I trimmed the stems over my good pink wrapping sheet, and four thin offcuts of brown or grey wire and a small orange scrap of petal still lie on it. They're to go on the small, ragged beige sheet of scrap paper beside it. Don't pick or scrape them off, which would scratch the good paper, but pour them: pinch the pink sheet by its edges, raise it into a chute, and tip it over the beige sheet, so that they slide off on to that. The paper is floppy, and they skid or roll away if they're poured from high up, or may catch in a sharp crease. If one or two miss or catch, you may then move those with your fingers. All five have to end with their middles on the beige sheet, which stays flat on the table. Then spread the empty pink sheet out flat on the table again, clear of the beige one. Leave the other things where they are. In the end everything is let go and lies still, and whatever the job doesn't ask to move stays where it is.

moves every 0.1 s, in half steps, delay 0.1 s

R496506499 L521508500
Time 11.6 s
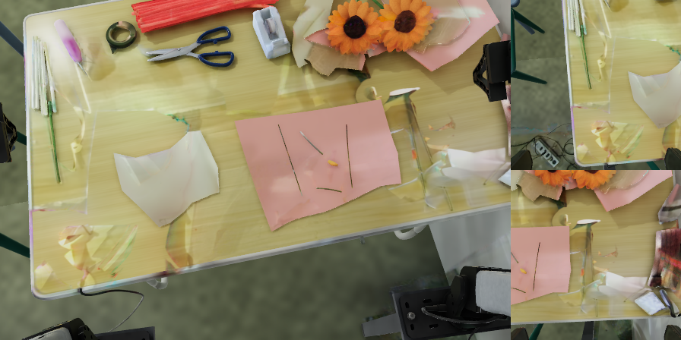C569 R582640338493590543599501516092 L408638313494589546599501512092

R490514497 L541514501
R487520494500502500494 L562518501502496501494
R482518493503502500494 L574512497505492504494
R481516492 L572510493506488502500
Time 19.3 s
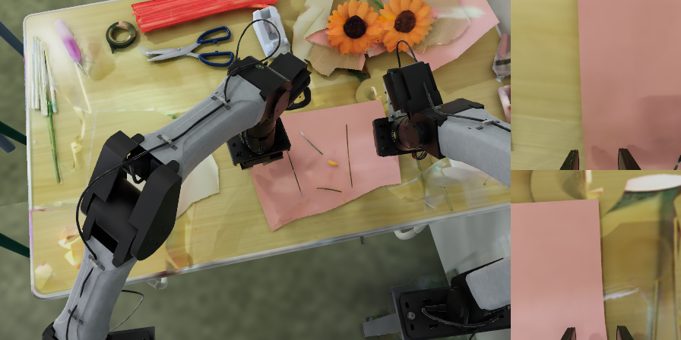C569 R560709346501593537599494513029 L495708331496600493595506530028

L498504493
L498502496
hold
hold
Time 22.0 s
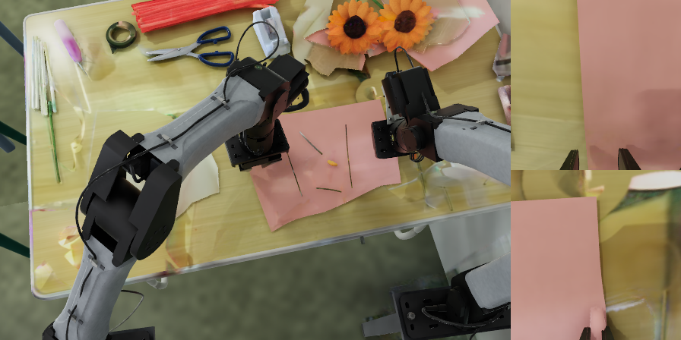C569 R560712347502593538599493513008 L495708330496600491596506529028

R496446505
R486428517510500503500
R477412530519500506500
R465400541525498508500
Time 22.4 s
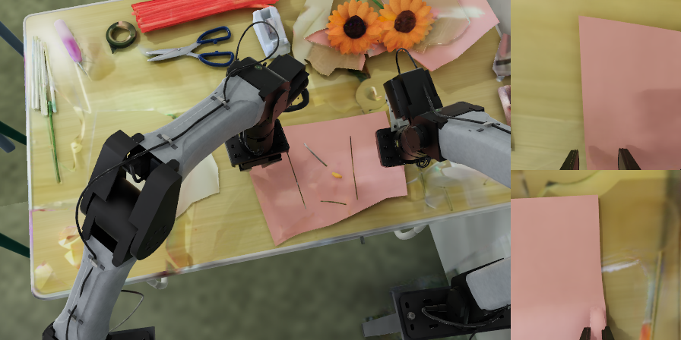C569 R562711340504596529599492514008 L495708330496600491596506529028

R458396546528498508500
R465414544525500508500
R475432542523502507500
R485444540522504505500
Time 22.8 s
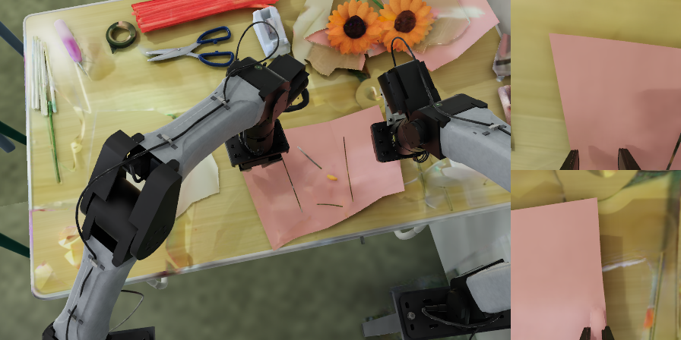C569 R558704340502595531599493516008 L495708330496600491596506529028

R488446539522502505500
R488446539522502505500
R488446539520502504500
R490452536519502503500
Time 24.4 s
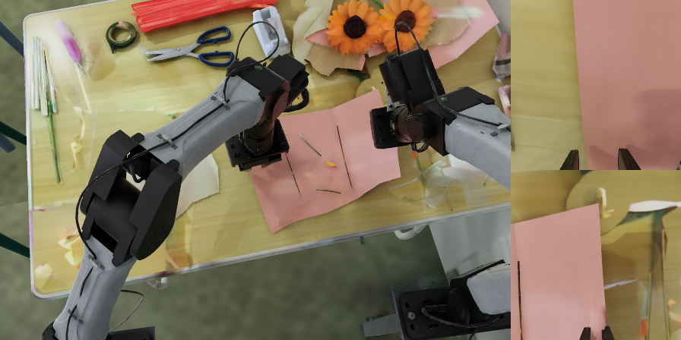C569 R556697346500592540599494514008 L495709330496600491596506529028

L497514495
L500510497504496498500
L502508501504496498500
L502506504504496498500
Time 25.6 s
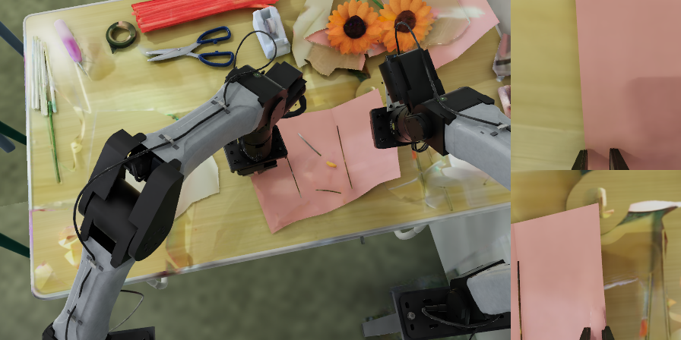C569 R556697346500592540599494514008 L495712329497599490595506530016

L496502505502498501495
L497502503502498501495
L500502503502498501495
L502502504503500500495
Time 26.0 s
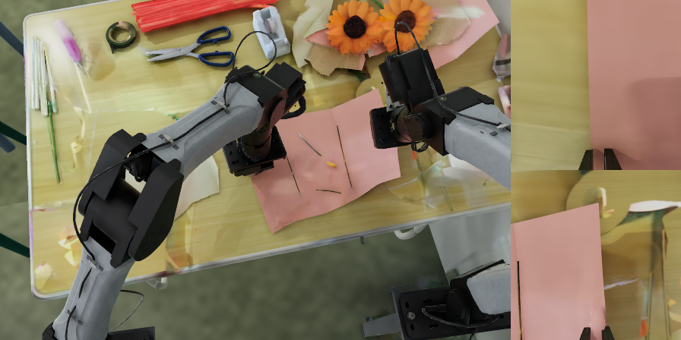C569 R556697346500592540599494514008 L494712328495599490595507530009

L502502504503500500495
L502502504503500500495
L502502504501500498495
L502502504501500498507
L502502504
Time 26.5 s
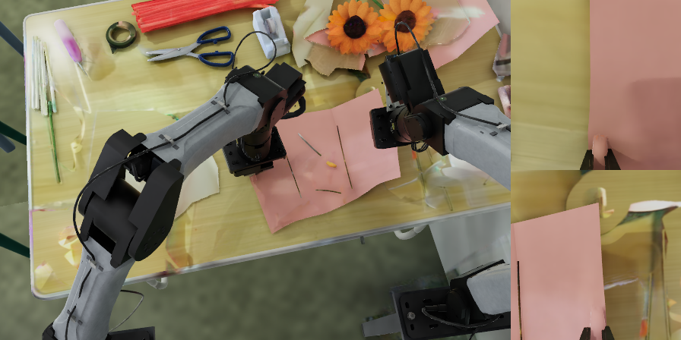C569 R556697346500592540599494514008 L494712328495599490595507531008

L503502503
L503502503
L503502503
L503502503
L503502503
L503502503
L503502503
L503502503
L503502503
L503502503
L503502503
R498496499500500500504 L503490503504502501504
R497494497 L503478503507502501500
R490484497 L502458504509504502500
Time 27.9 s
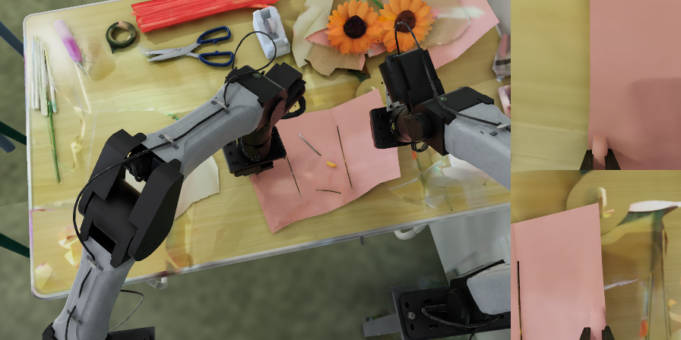C569 R556697346500592540599494514008 L494712328495599490595507531008

R481474494503502500500 L500438506512506502500
R467462493 L504414508516508503500
R461454490507506501500 L511392512520512498500
R458442493512508502500 L521374518525514492500
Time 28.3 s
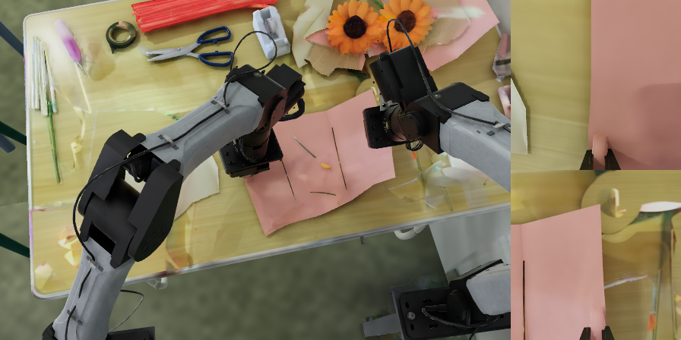C569 R552694344499592539599494515008 L491710327489599489595513530008

R461436493513510500500 L524364518526514491500
R475428495514510502500 L524368515525514489500
R487424500514512502500 L521378512523514491500
R502430501514512502500 L518392510519512490500
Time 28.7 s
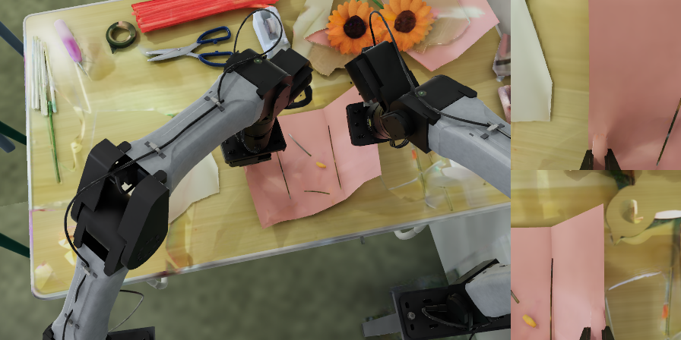C569 R544684343500591542599494514008 L492696329488599497596512526008

R503438503512510502500 L516402509516512490500
R507454501510508501500 L518416507513510490500
R506466502508506499500 L517428504513510490500
R507476501507504498500 L517440501512508489500
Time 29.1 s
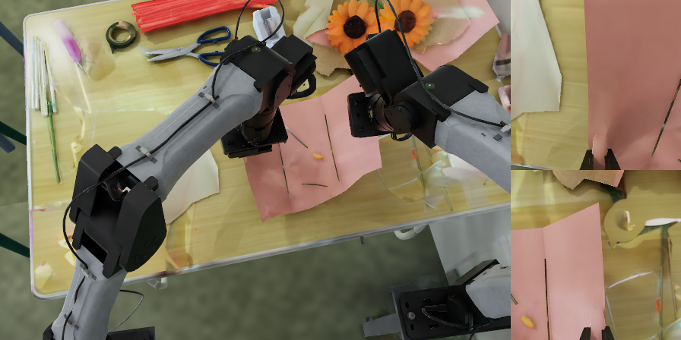C569 R544678343500589545599495511008 L492690330488599500596512525008

R507480498506504500500 L517448499511508491500
R507482498506504500500 L517448499509508489500
R507484498506504500500 L517448499509508489500
R507484498506504500500 L517448499509508489500
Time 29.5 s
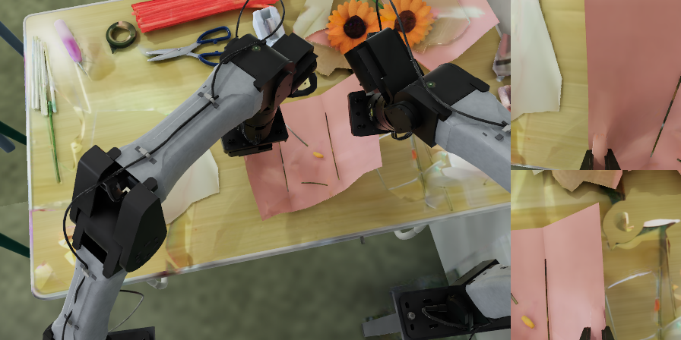C569 R544678343500589545599494510008 L492689330488599501596511524008

R506486500506502500500 L515452497508506491500
R504490501 L510466498505504494500
R502496501 L504486498
hold
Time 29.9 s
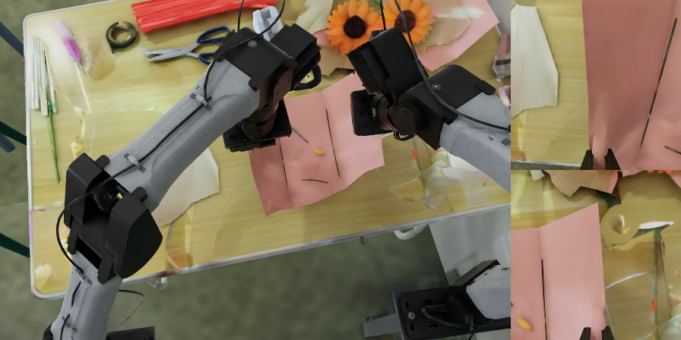C569 R545676343501588547599494509008 L494683330492599506597507522008

L500506497
L500506497
L501506498
L501506498
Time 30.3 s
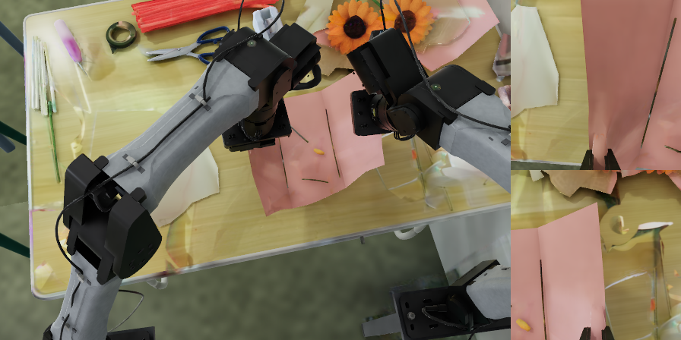C569 R545676343501588547599494509008 L494682330492600506597507522008

L501506498
L501506498
L501506498
L500506500
L500504500
R493500499 L493504502
R486500501500502500500 L485504505500502500500
R471500504500506500500 L467504511500504500500
R459506508498508499500 L447504516499506502500
R444512510497512497500 L424498522500510500500
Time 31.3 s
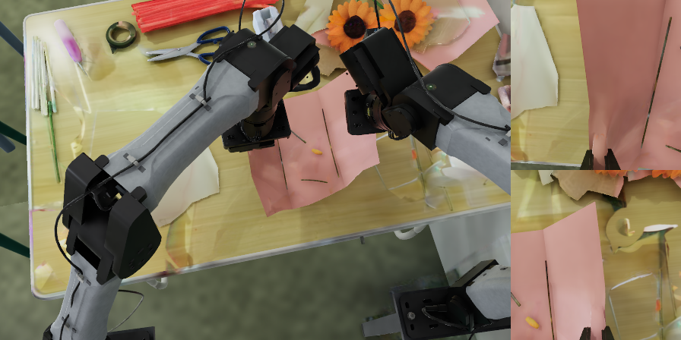C569 R541674343500588548599495510008 L493684330492600505598507520008

R437512512498516499500 L411490527501512498500
R454510511498516499500 L430486517501510498500
R454510511500516497500 L432488518501512498500
R448510511500516497500 L425494520501514498500
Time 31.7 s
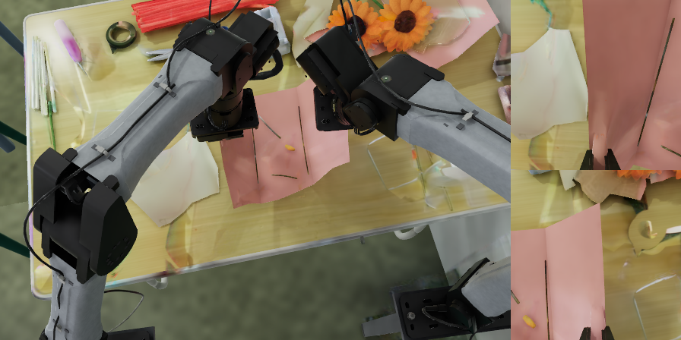C569 R531674345502588547600495506008 L481684334492600504598507517008

R440512512500516497500 L425496520500514500500
R438516511500516497500 L412494523502514501500
R436514514501518498500 L414494524502516501500
R440514512501516498500 L421494519502514501500
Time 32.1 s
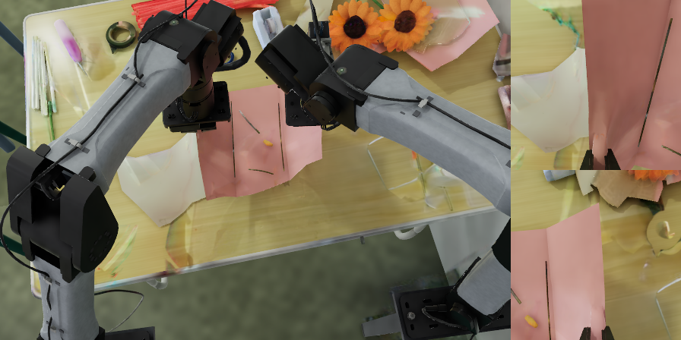C569 R520674346505588547600494501008 L470684338493600504599506512008

R437510512501518498500 L418496522503516500500
R440506512501518498500 L419498521503516500500
R451506511501516498500 L435496515503514500500
R461504509503514497500 L446498512503512500500
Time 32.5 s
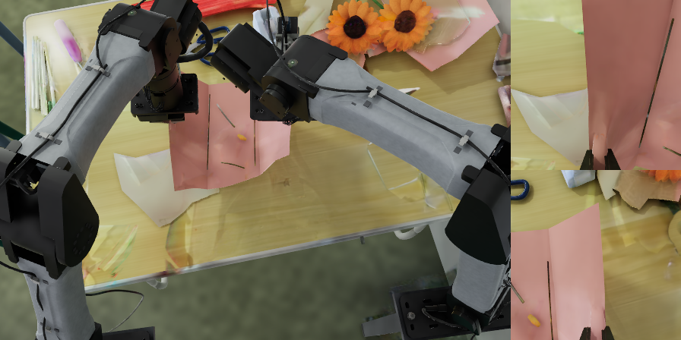C569 R508673347507588547600495494008 L458684343494600505600506506008

R469500508504512495500 L458500509504510501500
R471498509505510497500 L462502507504508501500
R481504507504508495500 L466500503504506501500
R488506508504506495500 L470498501
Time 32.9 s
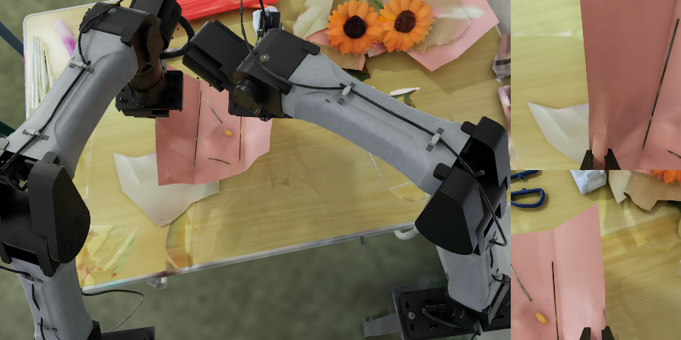C569 R501670347508587549599496490008 L453685345494600507600506501008

R494506508504504493500 L477498499
R494506508504504493500 L480498499
R494506508504502493500 L480500499503498500500
R495508506504502493500 L479500500
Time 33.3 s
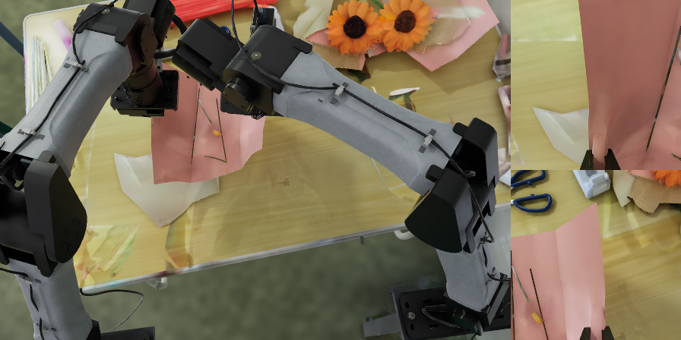C569 R499667347508586550599497489008 L452686346494600508600506500008

R499508507502502491500 L481500497
R500508506502500491500 L484500497504496501500
R502512507502502491500 L485500496
R504516508502502491500 L487498494
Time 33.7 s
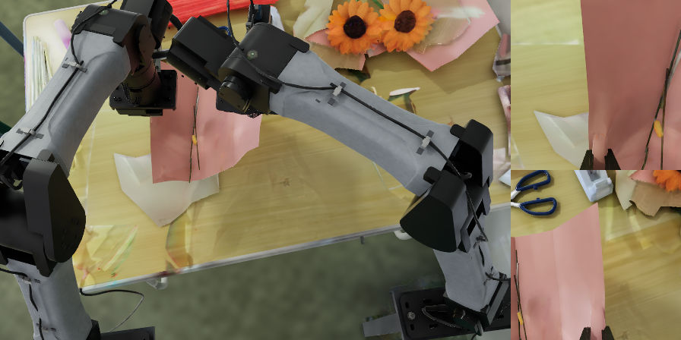C569 R498666347508586551599497490008 L451686347494599509600506501008

R504518508502502491500 L487494494
R504520508501502493500 L487494494
R504522508501502493500 L487494494
R505522507499502492500 L490494497
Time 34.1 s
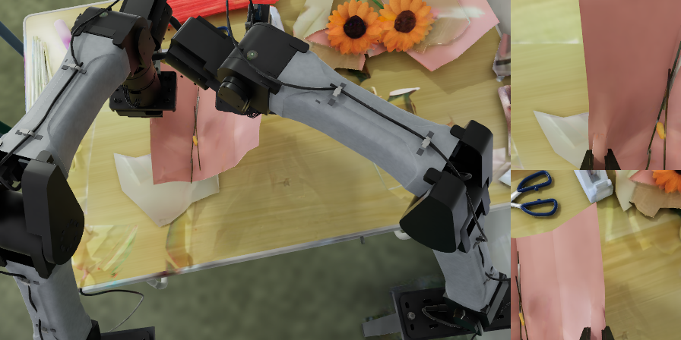C569 R498665347509585551599496490008 L451686346495599509600505501008

R505520507501502493500 L491498498
R503514505 L496502499
R505506504 L497504500
R504504501 L497502500
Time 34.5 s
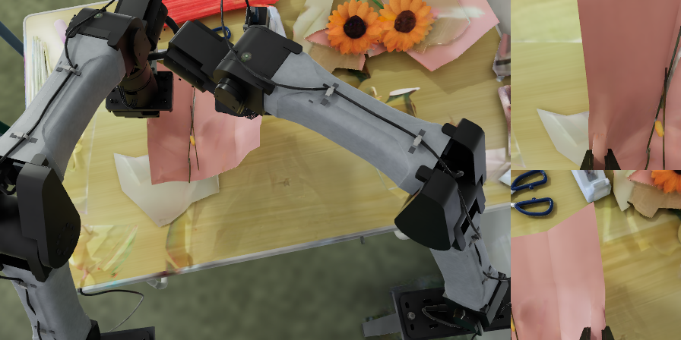C569 R498667348511585552599494489008 L450686346495599510600505502008

R503504500
R503504500
R503504500
R503504500
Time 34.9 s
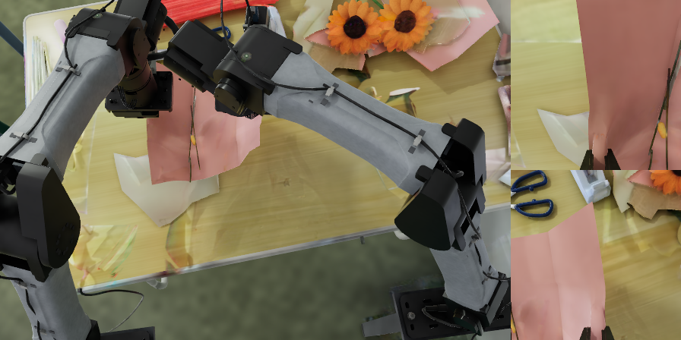C569 R498667348511585552599494489008 L450686346495599510600505502008

R501504498
R501504498
hold
hold
hold
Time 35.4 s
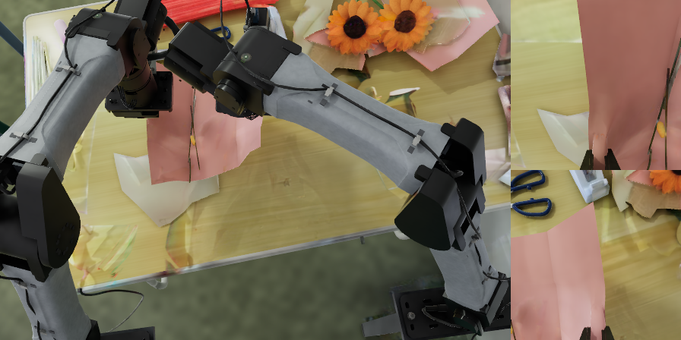C569 R499668348512585552599493489008 L450686346495599510600505502008

hold
R497508500503500500500 L497508503503500500500
R492516501506500500500 L493518505506500500500
R488516505508500499500 L485518511507500501500
R482510509508500499500 L477514515507500501500
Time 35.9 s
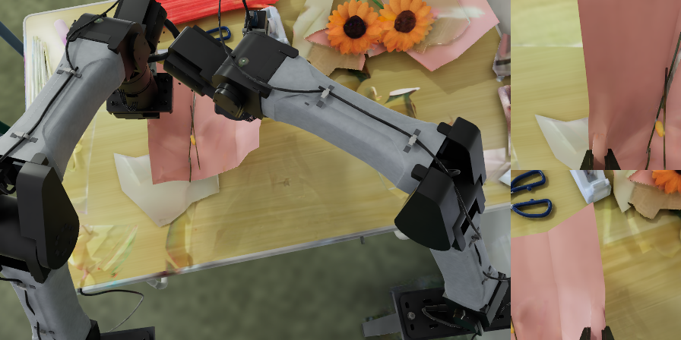C569 R498670349512584553599494489008 L449688347495599512600505503008

R475506511508500499500 L472506518510502501500
R471508512510500498500 L467504517510504501500
R464498509512500502500 L471498512509506502500
R461484506513498506500 L474496509509506502500
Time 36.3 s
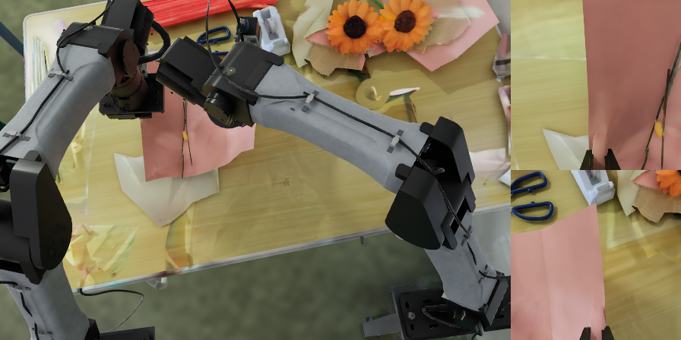C569 R495674350514581556599491488008 L445691349495599516600504505008

R467474501512498508500 L485494505509506502500
R476474498512500508500 L490492502510506501500
R481476494510500506500 L496490499510506501500
R485476493510500506500 L497488497509504502500
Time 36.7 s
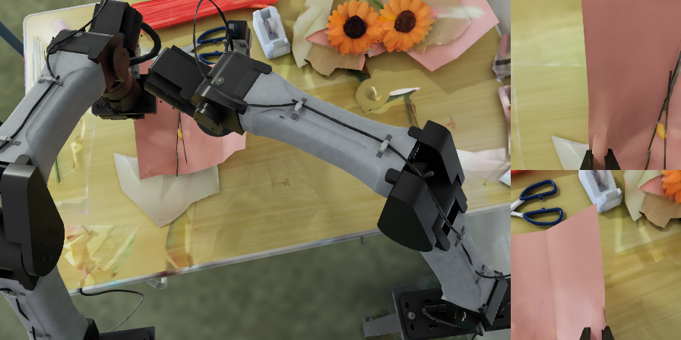C569 R492673350514578561599492488008 L442691350495598521600504504008

R489478491510500503500 L497488497509504502500
R495478488510500503500 L498490496509504502500
R499480486510500503500 L500490494509504502500
R503476484510500503500 L500490494509504502500
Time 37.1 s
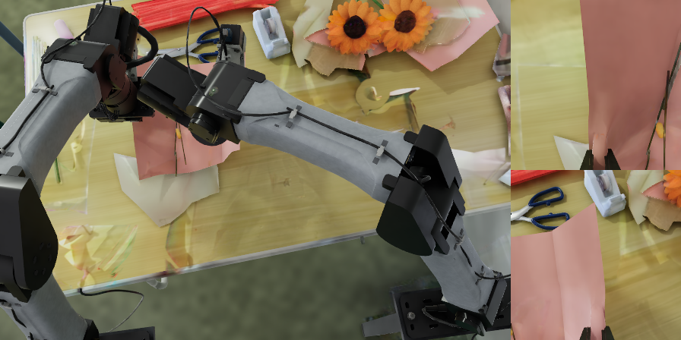C569 R490673349513575564599493488008 L441690349495597525600504504008

R503466484512500505500 L501490496510504503500
R501458483512498508500 L501490496510504503500
R501454480512498508500 L501488496510504503500
R504456480512498508500 L501488496512504502500
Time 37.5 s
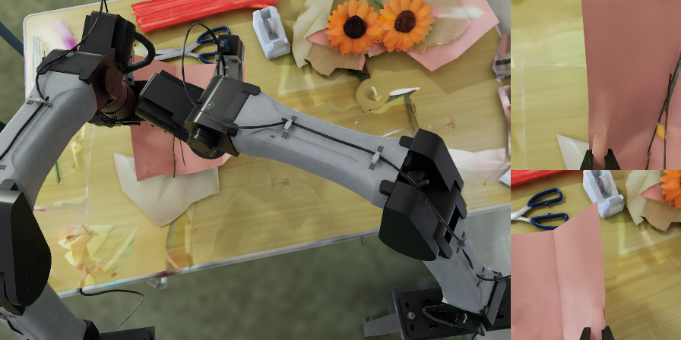C569 R490674347514572568599492487008 L441689348495595530600504505008

R503458481512500508500 L504488495512504502500
R504460480513500506500 L505488494510504501500
R502462479513498506500 L505488494512504502500
R502462479515498507500 L506488492512504502500
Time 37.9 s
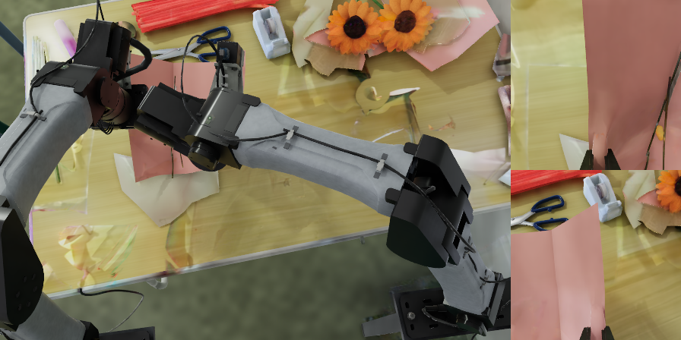C569 R490672345514568572599493487008 L440687347495593535600504505008

R504460477515498507500 L508488491512504502500
R504460477513500506500 L509488492512504502500
R504460474513500506500 L511488491513504503500
R504462474515500507500 L511488491514504502500
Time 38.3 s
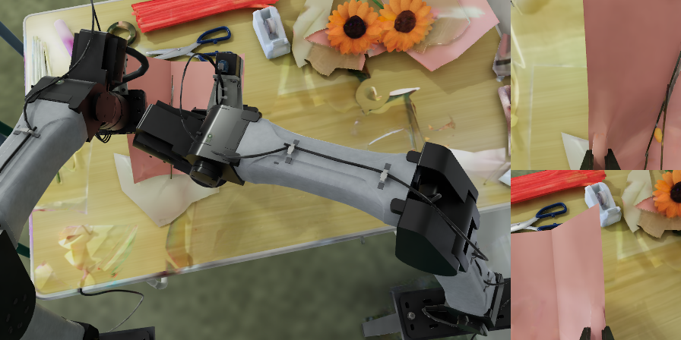C569 R489671342514563577599494487008 L440686345495591541600503506008

R505464475515498507500 L511488491514504502500
R504464477515498507500 L509488492512504502500
R505464478513498506500 L511490493512504502500
R505466478513500506500 L511492493512504502500
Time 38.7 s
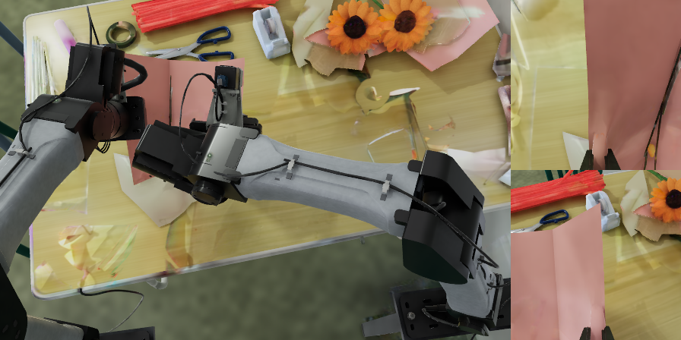C569 R489670338513557581599495487008 L440684343495588548600503505008

R505466478513500506500 L509492492512504502500
R504468483510500506500 L510492495509504502500
R503468487506498508500 L510494498
R504468493504498508500 L512498502
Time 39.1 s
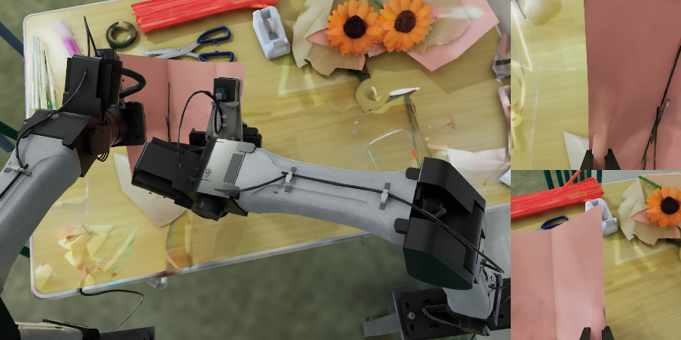C569 R490669336514552584599495487008 L440683342494585553600503505008

R504470493502498507500 L510498503
R502472494 L510498503
R502474494 L512498502
R502476494 L510500503
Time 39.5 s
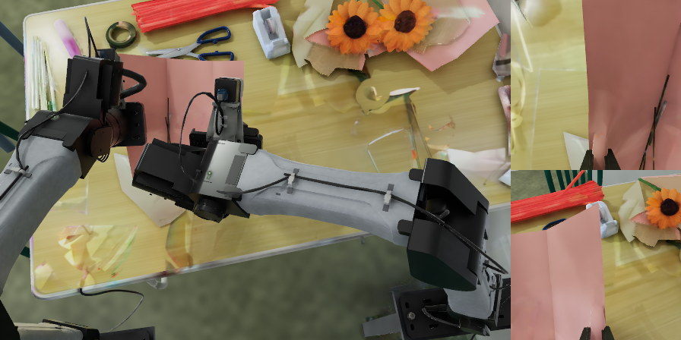C569 R490667336512551585599497487008 L440683342494584553600504505008

R503484497 L506500502
R501496498
hold
hold
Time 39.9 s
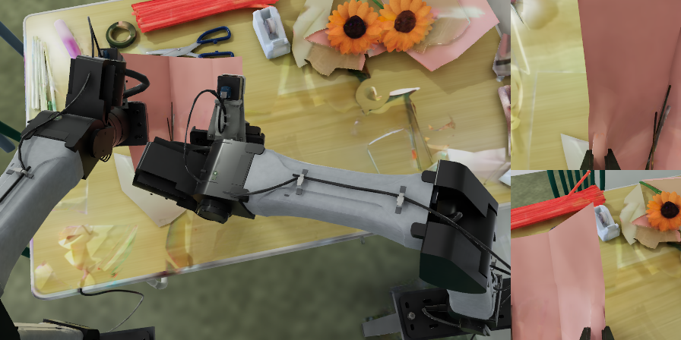C569 R490665335511551585599500487008 L441683342495584554600504504008

hold
hold
hold
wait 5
R499500492504500498500 L500498494506498500500
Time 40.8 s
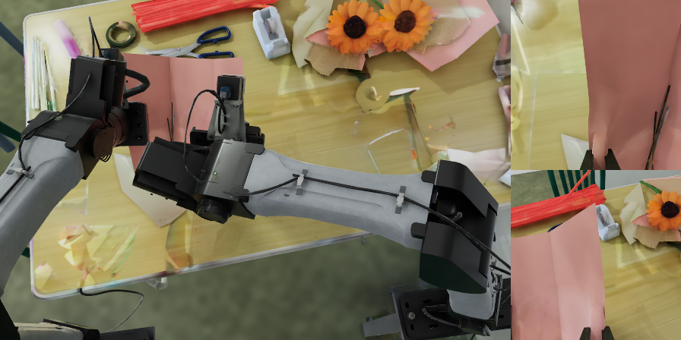C569 R490665335511551585599499488008 L441683342495584554600504504008

R499498483508500499500 L501496490510498501500
R499496476516500500500 L499494483513498500500
R501492474519502503500 L497488479514498499500
R500488484516502506500 L495486485513498498500
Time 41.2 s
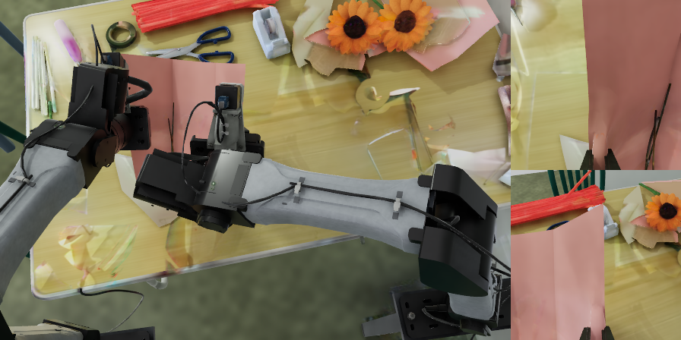C569 R490666332511549587599496489008 L441683341494582557600504503008

R500486487515504507500 L496488486513498498500
R500488487516504506500 L498490487514498499500
R499490483516502506500 L497492485513498500500
R499492483515502504500 L498492487513498500500
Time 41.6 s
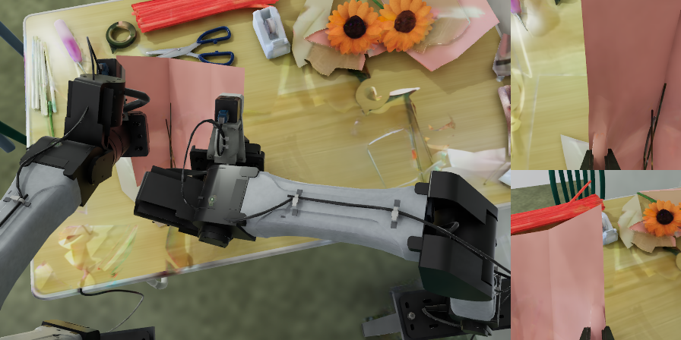C569 R490665330511543590599498489008 L441682339495578562600504503008

R499492486515502504500 L496492489513498498500
R499492492513502506500 L495494490510498498500
R500494494509502505500 L496494492506498500500
R500492497506502505500 L497496495
